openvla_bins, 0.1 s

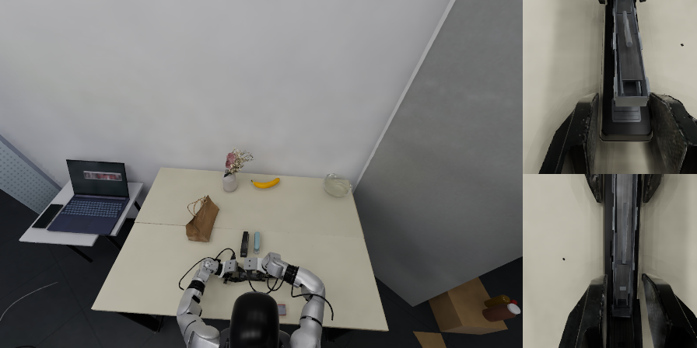R -14 435 975, -35 62 70, 4 -74 67, 20. L -84 456 1003, 85 40 35, -6 73 -68, 32. Camera 1057, 2 -68 -74

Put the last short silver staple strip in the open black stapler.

127 128 128 128 127 128 68 128 128 128 128 128 128 0
